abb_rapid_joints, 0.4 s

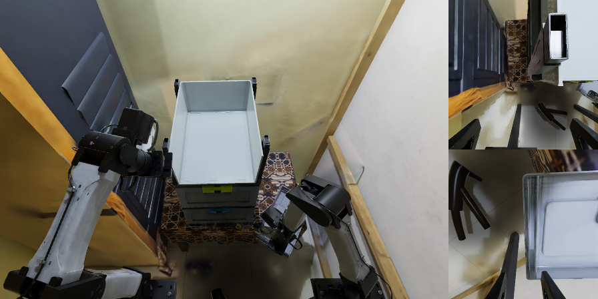R joints 40 132 40 3 -2 -17, 193 -152 86, 0 5 -100, 83 -56 -3, 38. L joints -15 78 98 -84 -8 -14, 277 267 558, 45 2 -89, 1 -100 -2, 95. Camera -94 55 1103, 62 1 -78, 0 -100 -1
T_ROB_R: MoveAbsJ [39.6,131.6,40.1,3.1,-2.0,-16.8], vmax, fine, tool0;
T_ROB_R: g_MoveTo 37.6;
T_ROB_L: MoveAbsJ [-15.4,78.0,97.6,-83.8,-7.7,-14.0], vmax, fine, tool0;
T_ROB_L: g_MoveTo 94.6;

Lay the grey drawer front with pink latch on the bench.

T_ROB_R: MoveAbsJ [39.9,143.8,45.4,11.6,-1.7,-17.4], vmax, fine, tool0;
T_ROB_R: g_MoveTo 38.0;
